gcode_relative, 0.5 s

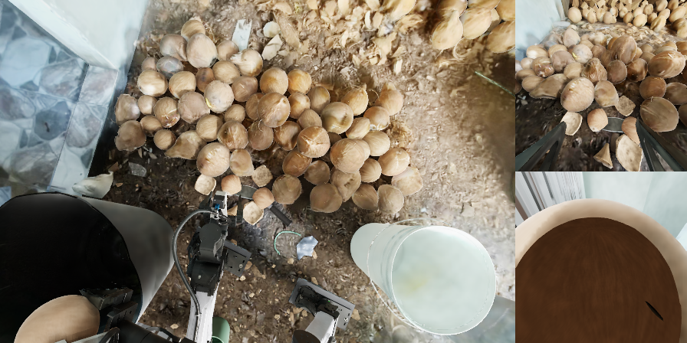R -100 382 567, -16 97 -20, 99 16 -1, 91. L 205 273 249, 81 25 -52, 30 -95 2, 91. Camera 257 184 1045, 9 4 -100, 44 -90 0

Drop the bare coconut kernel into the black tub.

T1 G91 G1 X0.4 Y-1.8 Z0.8 A-0.5 B0.1 C0.1 S91.8
T2 G91 G1 X0.0 Y0.0 Z0.0 A0.0 B0.1 C0.0 S91.8
